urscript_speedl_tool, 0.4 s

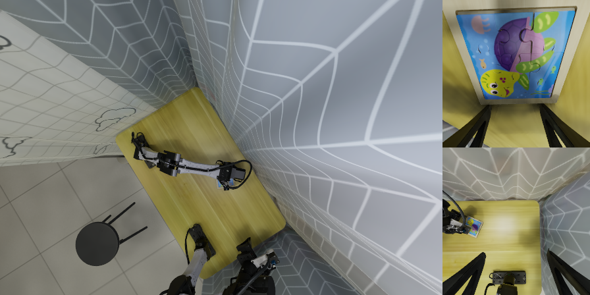R 140 766 -396, 40 88 24, 53 -1 -85, 92. L 15 1064 -80, -1 100 0, -99 -1 -12, 73. Camera 1078, 0 100 4, 100 0 0

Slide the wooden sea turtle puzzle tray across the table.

speedl(in_tool([0.000, 0.000, 0.000, 0.00, 0.00, 0.00]), a=5) # right
rq_move(0) # right
speedl(in_tool([0.056, 0.006, 0.003, 0.00, -0.01, -0.06]), a=5) # left
rq_move(56) # left
